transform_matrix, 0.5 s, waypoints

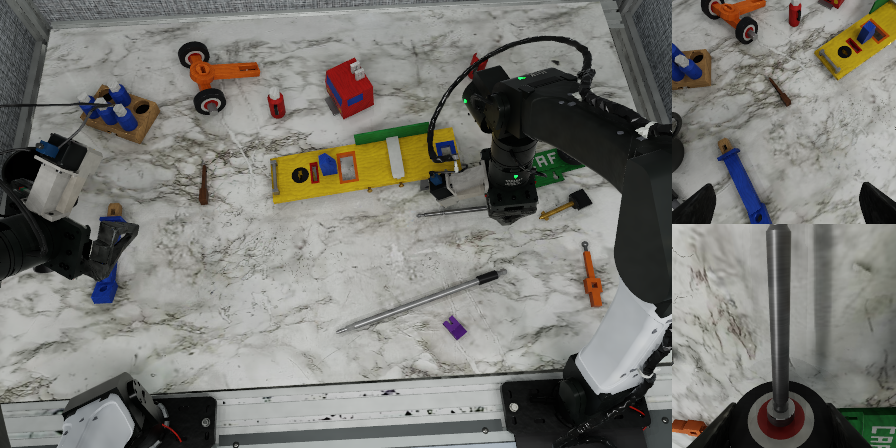R 300 -248 45, -13 -18 -98, 99 -4 -12, 55. L 238 313 212, 57 -34 -75, -50 -86 1, 91. Camera -24 27 790, 38 -1 -93, -5 -100 -1
right matrix: 0.018 0.992 -0.126 0.300 0.982 -0.041 -0.183 -0.248 -0.186 -0.121 -0.975 0.045; gripper: 0.055
left matrix: 0.650 -0.503 0.570 0.238 -0.374 -0.864 -0.336 0.313 0.662 0.005 -0.749 0.212; gripper: 0.091

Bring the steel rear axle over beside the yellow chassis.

right matrix: 0.010 0.991 -0.133 0.297 0.982 -0.035 -0.187 -0.248 -0.190 -0.129 -0.973 0.030; gripper: 0.015
left matrix: 0.651 -0.501 0.570 0.238 -0.372 -0.865 -0.336 0.313 0.662 0.006 -0.750 0.212
